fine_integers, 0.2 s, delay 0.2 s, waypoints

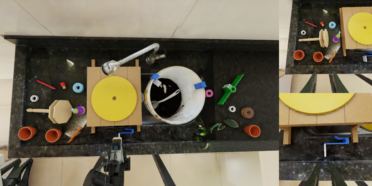R 271 45 86, 51 2 -86, 0 -100 -2, 23. L 288 308 261, 57 -1 -82, -1 -100 0, 31. Camera 459 -10 692, 8 -7 -99, -1 -100 6
27072,4489,8591,-30082,135,-8314,2347,28819,30782,26112,29930,-177,9350,3105

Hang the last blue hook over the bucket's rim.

26179,4458,6163,-30597,-332,-7733,2238,28827,30744,26075,29859,-369,9437,3122
